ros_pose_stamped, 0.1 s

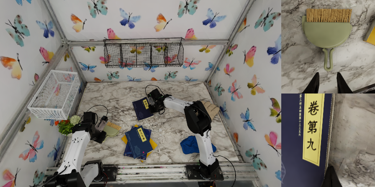R 421 -33 15, 27 25 -93, 36 -92 -14, 0. L 193 304 86, 25 -11 -96, -40 -92 0, 31. Camera -122 64 878, 64 -1 -77, -2 -100 0
right_pose: {position: {x: 0.4208, y: -0.0328, z: 0.0148}, orientation: {x: -0.968, y: -0.170, z: -0.156, w: 0.101}}
right_gripper: {position: 0.0000}
left_pose: {position: {x: 0.1932, y: 0.3040, z: 0.0856}, orientation: {x: 0.970, y: -0.203, z: 0.133, w: 0.029}}
left_gripper: {position: 0.0309}

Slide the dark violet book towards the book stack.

right_pose: {position: {x: 0.4121, y: -0.0380, z: 0.0193}, orientation: {x: -0.976, y: -0.130, z: -0.144, w: 0.103}}
left_pose: {position: {x: 0.1930, y: 0.3042, z: 0.0853}, orientation: {x: 0.969, y: -0.204, z: 0.133, w: 0.028}}
left_gripper: {position: 0.0320}
